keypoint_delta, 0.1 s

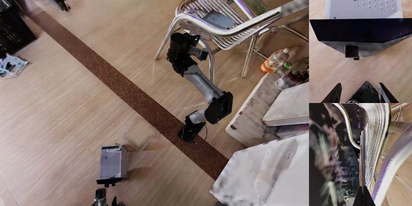R 218 551 628, 73 1 69, 0 100 -2, 3. L -207 811 -98, -3 82 57, 100 -1 6, 58. Camera 971, 0 90 43, 100 0 0

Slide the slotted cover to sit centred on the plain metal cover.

R502499500500505499500496499 L500500500504500500496500499
